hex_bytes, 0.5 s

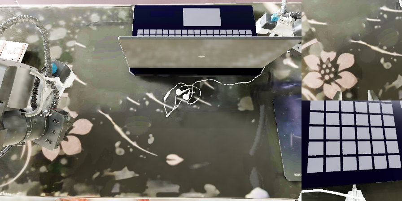R 303 666 506, -58 79 17, 8 -16 98, 5. L -196 539 237, 23 86 46, 89 0 -45, 31. Camera 691, -3 89 45, 100 3 0

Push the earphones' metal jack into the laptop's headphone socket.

8607F78467F883B7FBFFF800800800800800800AB6
